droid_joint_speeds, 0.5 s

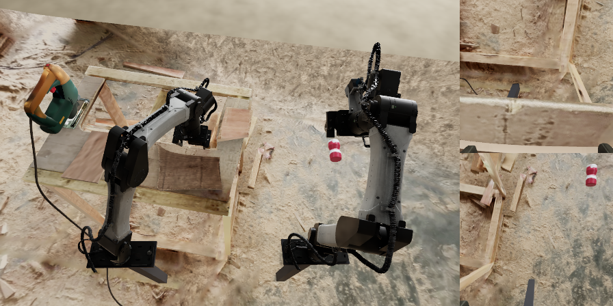R joints -13 76 98 -83 -6 -11, 276 -356 995, 48 -1 -88, -1 -100 1, 94. L joints -32 123 107 -73 -4 -26, 358 93 772, 4 5 -100, -12 -99 -6, 79. Camera -177 -20 1640, 50 -2 -87, -2 -100 1

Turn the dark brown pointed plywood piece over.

[0.00, 0.00, 0.00, 0.00, 0.00, 0.00, 0.00, -0.02, -0.07, -0.19, 0.12, 0.00, -0.02, 0.16]
